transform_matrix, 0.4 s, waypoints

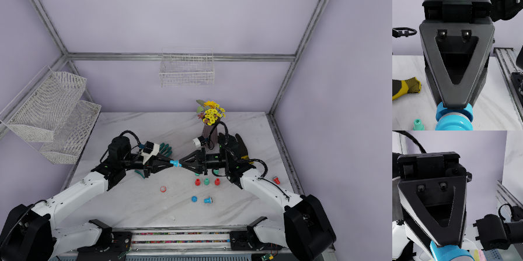R 217 -14 255, 0 99 -12, 0 -12 -99, 24. L 217 38 257, 1 -99 -12, -100 -1 -1, 17. Camera -128 -52 866, 64 -1 -77, -1 -100 1
right matrix: 1.000 -0.001 -0.003 0.217 0.003 -0.124 0.992 -0.014 -0.002 -0.992 -0.124 0.255; gripper: 0.024
left matrix: -0.006 -1.000 0.011 0.217 -0.119 -0.010 -0.993 0.038 0.993 -0.007 -0.119 0.257; gripper: 0.017

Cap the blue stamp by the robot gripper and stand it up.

right matrix: 1.000 -0.005 -0.002 0.217 0.001 -0.126 0.992 -0.010 -0.005 -0.992 -0.126 0.251; gripper: 0.000
left matrix: -0.004 -1.000 0.008 0.216 -0.120 -0.007 -0.993 0.035 0.993 -0.005 -0.119 0.262; gripper: 0.000
